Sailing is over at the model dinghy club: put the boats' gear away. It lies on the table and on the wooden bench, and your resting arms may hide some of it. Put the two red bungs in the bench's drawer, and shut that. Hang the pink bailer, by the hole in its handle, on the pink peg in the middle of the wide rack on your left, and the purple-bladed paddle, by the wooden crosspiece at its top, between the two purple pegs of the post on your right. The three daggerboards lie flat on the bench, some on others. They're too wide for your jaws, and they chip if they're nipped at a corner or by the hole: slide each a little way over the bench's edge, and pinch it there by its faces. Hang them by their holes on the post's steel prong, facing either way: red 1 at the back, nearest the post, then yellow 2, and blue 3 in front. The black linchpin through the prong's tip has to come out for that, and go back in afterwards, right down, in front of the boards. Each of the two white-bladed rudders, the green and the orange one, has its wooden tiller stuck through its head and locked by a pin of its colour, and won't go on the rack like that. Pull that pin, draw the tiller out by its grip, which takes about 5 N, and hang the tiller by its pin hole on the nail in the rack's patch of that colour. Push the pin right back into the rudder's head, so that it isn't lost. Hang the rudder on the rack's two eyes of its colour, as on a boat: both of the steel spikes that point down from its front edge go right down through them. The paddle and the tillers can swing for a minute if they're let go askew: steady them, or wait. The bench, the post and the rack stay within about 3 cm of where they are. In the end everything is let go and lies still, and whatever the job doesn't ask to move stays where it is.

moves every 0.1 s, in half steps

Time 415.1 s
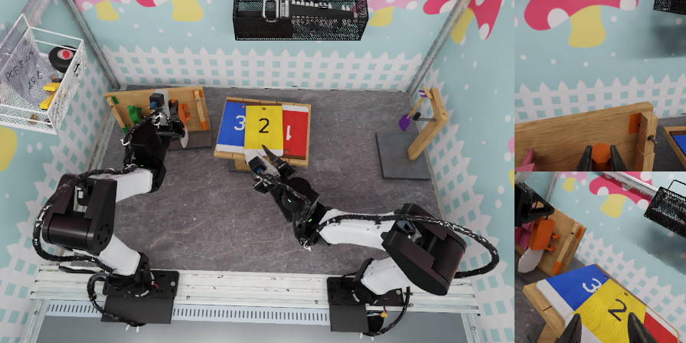C561 R499675363453499588578452540037 L440677407515501599599501484014

L500512500
L500512502
L500508502
L500504500
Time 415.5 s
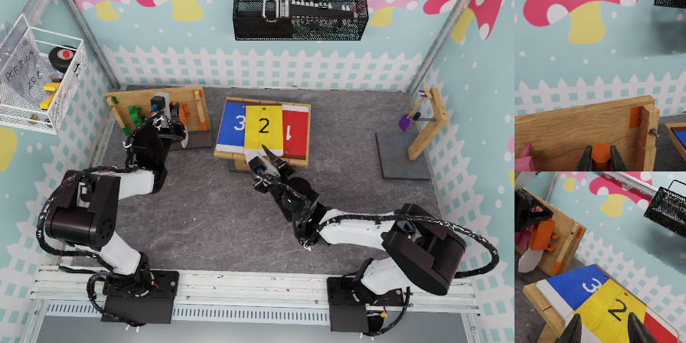C561 R499675363453499588578452540037 L440679407515501599599501485014

hold
hold
hold
hold
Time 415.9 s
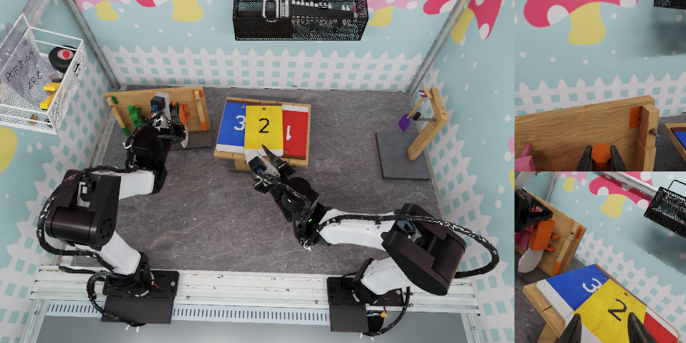C561 R499675363453499588578452540037 L440679407515500599599501485014

L500502500500500502516
L500502500498500502516
L500502500498500500510
hold
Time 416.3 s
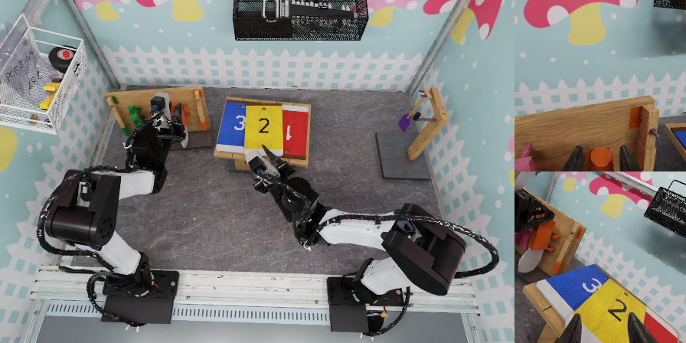C561 R499675364453499588578452540037 L440679407515500599599501485029

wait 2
R503504512494504500500 L500502494
R503506524490506500500 L497502488
R506514552478510503491 L495500474
R511526576468514503491 L494494464
R509534562468512501495 L497484468
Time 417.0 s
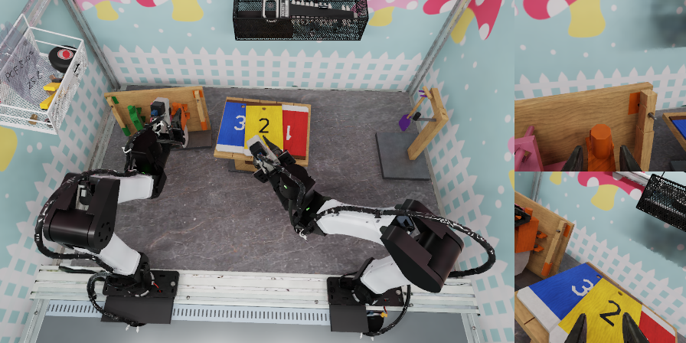C561 R501673372460504592582457538029 L440682403515503599599502484029

R507544562464510502492 L497478470
R505552562458510502492 L495484470
R503548562460508502495 L495488468
R509548570458512504492 L495488476
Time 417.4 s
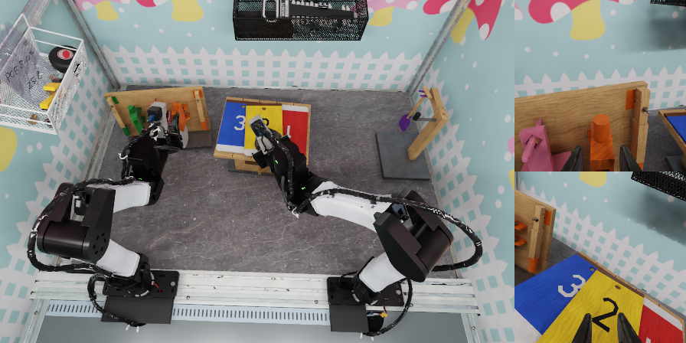C561 R502676383466516593586465538020 L439680399515501599599502485029

R509554568456510504492 L497488482
R507554562458510502495 L497492486
R509556564456510502494 L500492490
R509556564454512504494 L500490494
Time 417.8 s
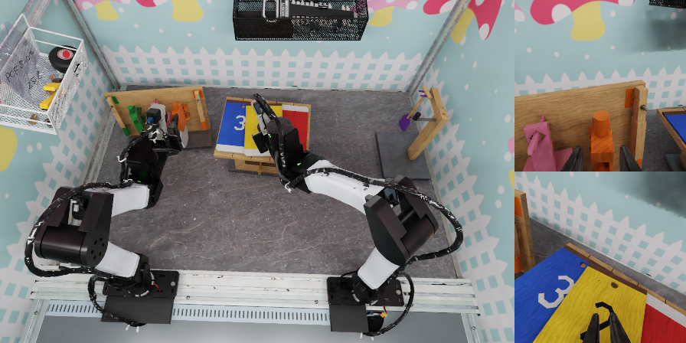C561 R503679396472531591589474537008 L439680397515501599599502485029

R509552558458510504500 L500490496
R513554559456512504500 L498490496
R513558559452512502500 L498490496
R511554556456512502500 L498490496
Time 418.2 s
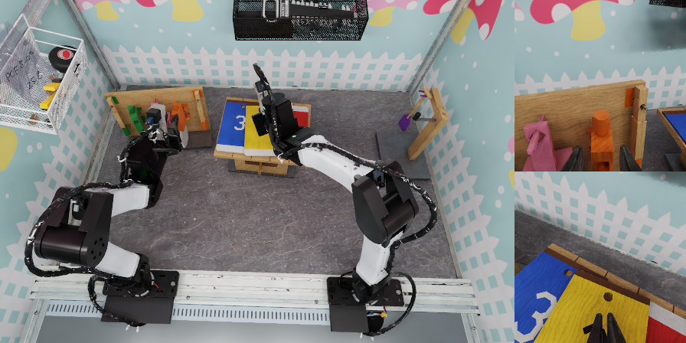C561 R504682408477545586593483533006 L439680397515502599599502485029

R515558555454512502495 L500490496
R516562549452512502495 L500490496
R514560547454512502500 L500490496
R513554521464508502500 L500490496
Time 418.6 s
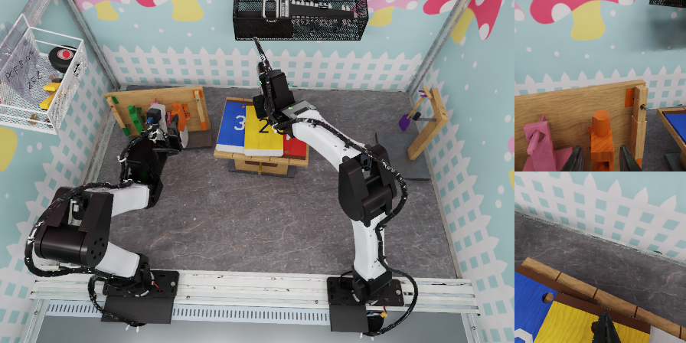C561 R505685420481557580595492529000 L439680397515502599599502485029

R512554509466506500500 L500490496
R508548508468506499500 L500490496
R505538520472506501500 L500490496
R511540516474506499500 L500494496
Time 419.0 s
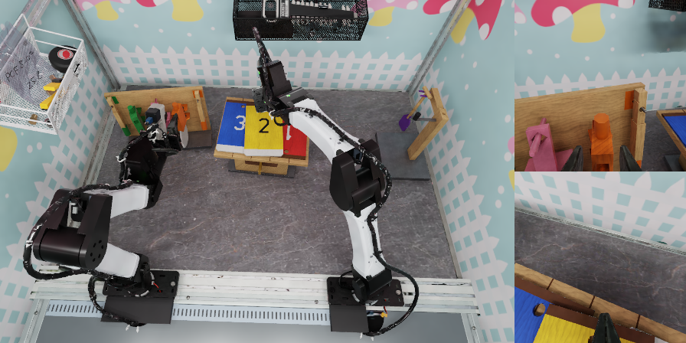C561 R505688425482564575596496527000 L438679397515501599599501485029

R514542507476506499500
R512540503478504499500
R508536498480502499500
R508532500482502499500
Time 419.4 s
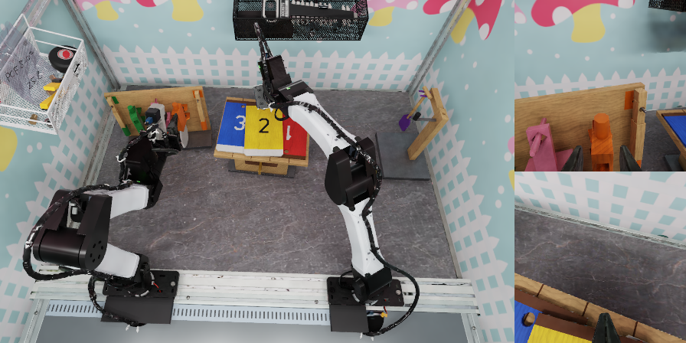C561 R506690427483569571597498525000 L438679397515501599599502485029

R508530502482504499500
R508530506482504499500
R508532502484504499500
R510534494486502497500
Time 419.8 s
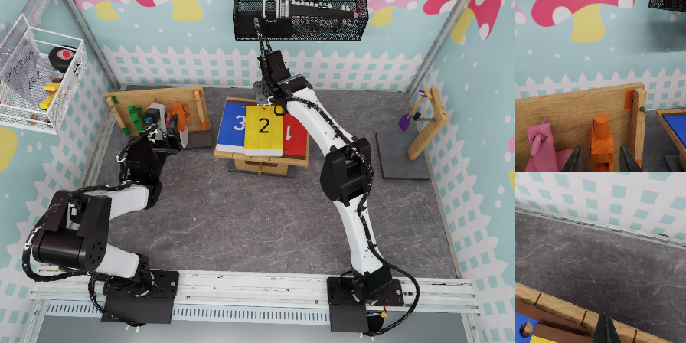C561 R507690429484571569597500523000 L438679397515501599599502485029

R508532490488500497500
R506528492490500496500
R506526492490500498500
R506526494492500498500
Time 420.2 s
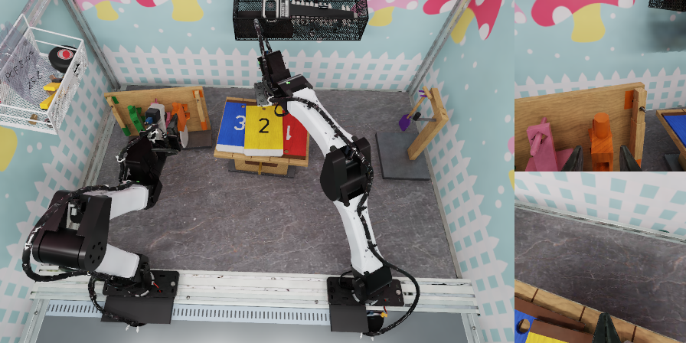C561 R507691429484572568597499523000 L438679397515501599599502485029

R504524494492500498500
R504524496492500498500
R504524496492500498500
R504524496492500498500
R506524496492500498500
R506522496492500498500
R504520496494500498500
